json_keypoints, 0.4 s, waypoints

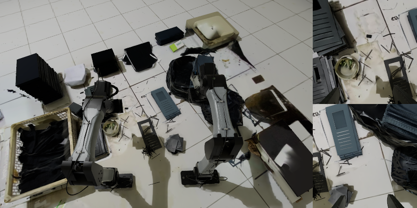R 359 -216 255, 32 12 -94, 18 -98 -6, 55. L 328 210 235, 41 0 -91, 8 -100 4, 74. Camera -92 -11 987, 50 0 -87, -4 -100 -2
{"right": {"points": [321.6, -230.2, 368.3, 352.6, -179.5, 257.6, 366.2, -253.0, 253.0]}, "left": {"points": [279.0, 210.4, 344.3, 331.6, 163.0, 236.6, 324.0, 257.0, 232.9]}}

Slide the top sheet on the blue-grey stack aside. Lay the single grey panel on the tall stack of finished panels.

{"right": {"points": [362.1, -197.0, 343.4, 387.4, -144.6, 233.8, 403.9, -205.3, 226.9]}, "left": {"points": [289.7, 174.8, 298.0, 341.4, 135.7, 188.1, 326.9, 221.4, 185.2]}}
